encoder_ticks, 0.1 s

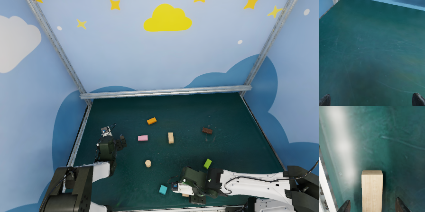R joints 66 84 39 -33 -3 -16, 99 -67 27, 3 20 -98, 99 -15 0, 57. L joints -2 90 24 35 -11 -12, 381 329 75, 84 18 -51, 25 -97 8, 92. Camera -45 65 832, 65 -1 -76, -5 -100 -3
2802,3003,2490,1669,2010,1867,57,2030,3072,2325,2441,1923,1913,92

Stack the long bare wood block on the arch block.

2804,3021,2480,1690,2015,1879,56,2030,3072,2325,2441,1923,1913,92
